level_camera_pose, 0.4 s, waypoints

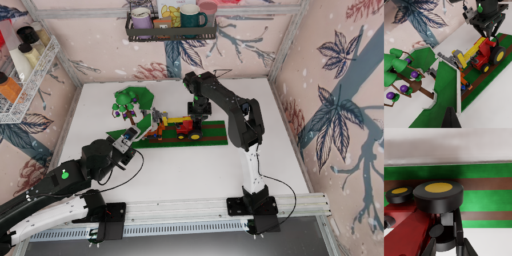R 32 779 566, -3 100 2, 100 3 1, 29. L -209 637 385, 36 36 86, 76 43 -50, 0. Camera 893, 0 83 55, 100 0 0
R508695392497600502600503501029 L448659346536536586576543450000

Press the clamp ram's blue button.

R510695390499600500600501503030 L448659346536536586576543451000
